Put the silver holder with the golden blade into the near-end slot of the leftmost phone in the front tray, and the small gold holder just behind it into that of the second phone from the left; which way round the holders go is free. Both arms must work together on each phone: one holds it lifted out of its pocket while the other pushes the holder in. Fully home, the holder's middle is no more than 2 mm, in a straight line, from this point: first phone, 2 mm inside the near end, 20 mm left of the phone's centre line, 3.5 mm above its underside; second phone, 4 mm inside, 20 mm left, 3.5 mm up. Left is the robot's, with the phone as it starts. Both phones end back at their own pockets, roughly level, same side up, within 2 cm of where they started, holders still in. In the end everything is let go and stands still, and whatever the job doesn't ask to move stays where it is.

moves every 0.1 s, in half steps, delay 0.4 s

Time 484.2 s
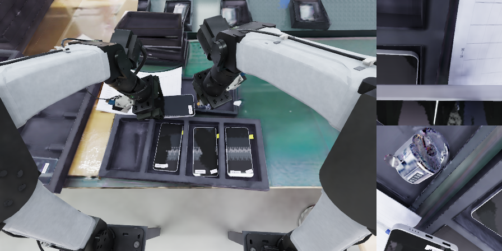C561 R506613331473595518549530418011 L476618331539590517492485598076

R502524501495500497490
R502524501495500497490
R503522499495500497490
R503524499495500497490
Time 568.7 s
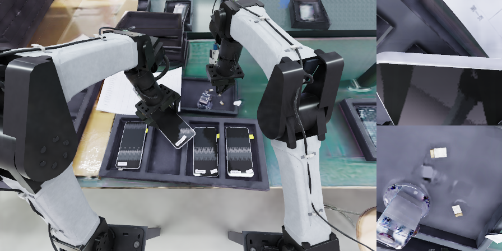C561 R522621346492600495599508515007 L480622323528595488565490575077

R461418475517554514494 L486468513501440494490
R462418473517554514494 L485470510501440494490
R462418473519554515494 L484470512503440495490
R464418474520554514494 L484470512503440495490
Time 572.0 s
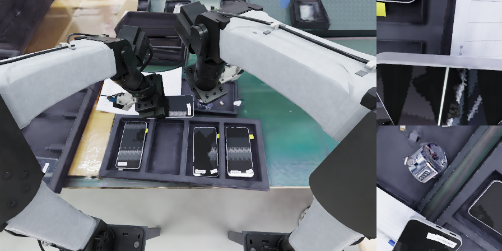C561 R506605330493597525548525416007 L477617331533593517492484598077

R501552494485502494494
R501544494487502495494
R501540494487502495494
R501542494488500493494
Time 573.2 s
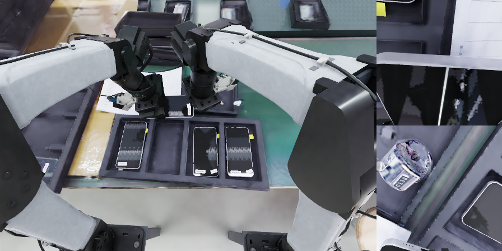C561 R505615329498599517546516413007 L477617331533593517492484598077

R501518498494500499494
R501508498
hold
hold
hold
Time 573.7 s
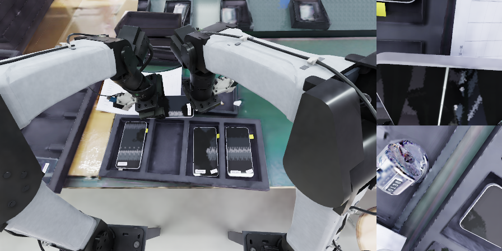C561 R505618329499599514546513412007 L477617331533593517492484598077

hold
hold
R495498501
R491498499502498501494
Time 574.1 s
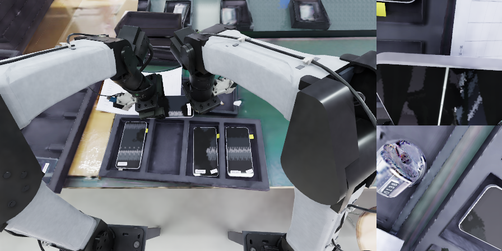C561 R505619328500599513547512412007 L477617331533593517492484598077

R488496500
R487492499503498502494
R485492498
R485492498503496502494
R488492497
R488494497
R486494496
R484494495502496501494
R500500500500500500494
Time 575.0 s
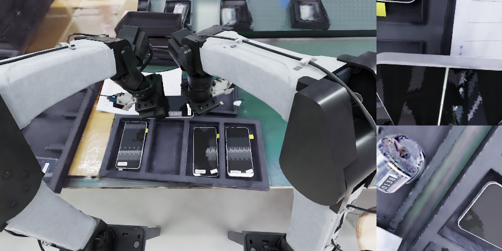C561 R504619328500599513547512413007 L477617331533593517492484598077

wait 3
R497494501
R496488500502500504494
R495484501504500505494
R496484500504500505494
R494482499503500506494
R494480499503500506494
R492478498503500506494
R492476498503500506494
R492474498505500507494
R491470499505500507494
R492470498505500507494
R491466499507500508494
R490464501508500509494
R490462501508500509494
R491460499508500509494
R492458498508500509494
R492456498508500509494
R492456498508500509494
R500500500500500500494
L499504497
L499504497
L499504497
R495498504501500503494 L499504497
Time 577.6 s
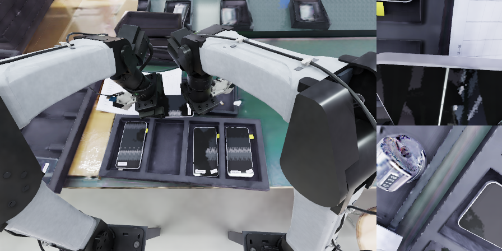C561 R504618328500599514548512413007 L477617332533593518492484598077

R492498507502500504494 L499504497
R487496511505500507494 L499502497
R483496513506500510494 L499504497
R481494517508500509494 L500504496
R481494517508500509494 L500504493
R481494517508500509494 L501504491
R480492518508500509494 L503504490
R479492520510500510494 L505504491
R478490522510500510494 L506502490
R476488525512500511494 L506502490
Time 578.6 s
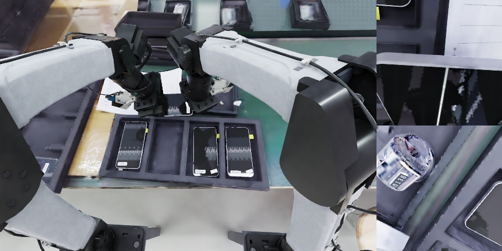C561 R503618330498599517547516413007 L476616333532593519491483598077

R475486527514500512494 L509502489497506498490
R475486527514498512494 L509502492498506496490
R500500500500500500494 L500500500500500500490
R500500500500500500494
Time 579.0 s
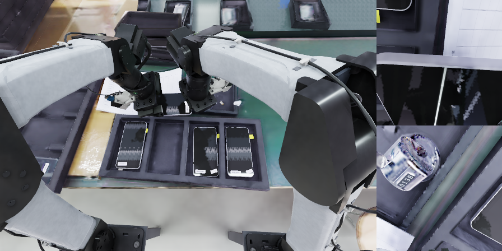C561 R502618331498598519547518414007 L475617333531593520489483598077

hold
R495498504
R495498504
R499498506
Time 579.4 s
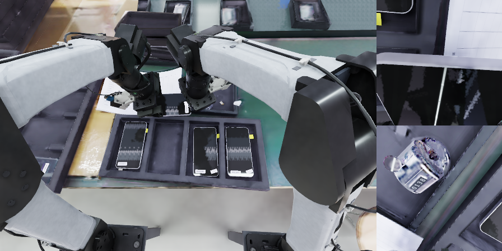C561 R502618332497598521547520414007 L475617332531593519490484598077

R504498509503502499494
R508498509
R510496510504502498494
R512496511505502496494
R515496513505504496494
R514496512505504496494
R514496512505504496494 L496500502
R512496511505502496494 L494500503
R510496510505502496494 L495500501
R510496510505502496494 L494500503
R510496510505502496494 L494500503
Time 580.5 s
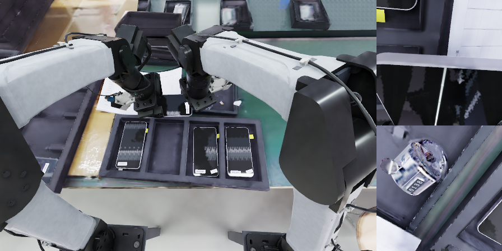C561 R503618333498598521546520414007 L475617332531593518490484598077

R511496509 L495500501
R509498508 L495500501
R506498506 L495500501
L496500502
hold
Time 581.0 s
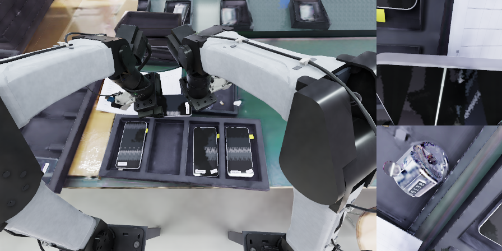C561 R503618333499598522546520414007 L475617332531593518490484598077

hold
hold
R501476498501500503494
R503454495501498505494
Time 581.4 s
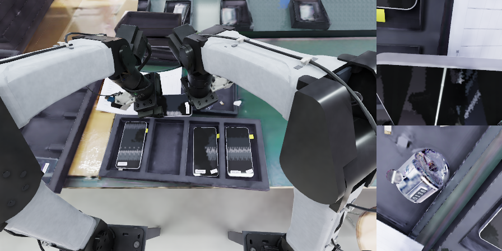C561 R504618334500597523546520413007 L475617332531593518490484598077

R505440491505496507494
R506434490506494510494
R501430487506494513494
R497432485507494516494
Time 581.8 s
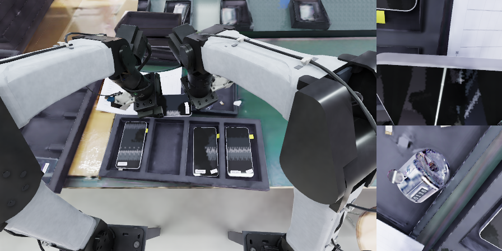C561 R504617334500597523546521413007 L475617332531593519490484598077

R488444484506494513494
R484456479505494512494
R481466477503494511494
R477472475501494510494
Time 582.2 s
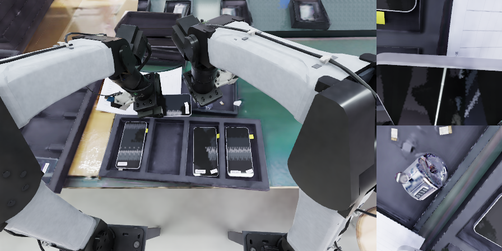C561 R506611333499597524546522414007 L475617332530593519490484598077

R479476476500496507494
R481478477500496507494
R483478478500496507494
R486480480500496507494
